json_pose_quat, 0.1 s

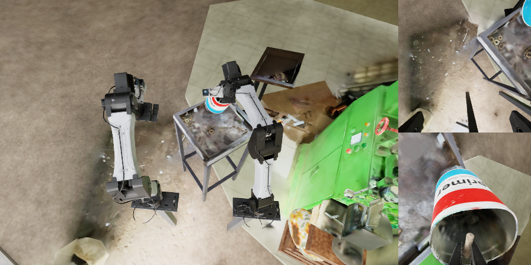R 485 -49 190, 49 17 -86, 86 11 51, 11. L 268 271 302, 47 -1 -88, -1 -100 1, 95. Camera -191 20 988, 50 3 -87, 8 -100 1
{"right": {"position": [0.485, -0.049, 0.190], "rotation": [0.133, 0.626, 0.732, 0.232], "gripper": 0.011}, "left": {"position": [0.268, 0.271, 0.302], "rotation": [0.007, 0.971, -0.003, 0.240], "gripper": 0.095}}

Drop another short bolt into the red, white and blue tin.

{"right": {"position": [0.512, -0.052, 0.202], "rotation": [0.156, 0.612, 0.731, 0.258], "gripper": 0.024}}
